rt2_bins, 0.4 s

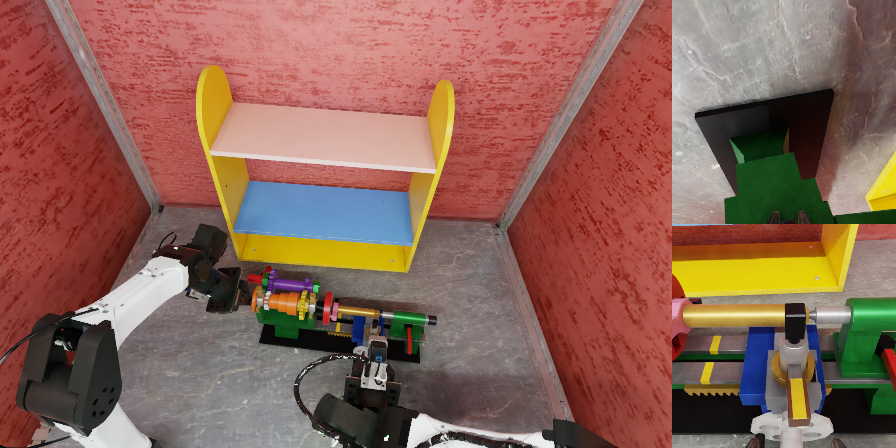R 217 -119 148, 92 -8 -38, -8 -100 1, 34. L 350 176 116, 17 -41 -90, 97 -7 22, 9. Camera -60 -33 882, 66 0 -75, 4 -100 3

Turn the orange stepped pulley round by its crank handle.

0 128 128 128 128 128 128 162 129 127 143 128 130 128 255
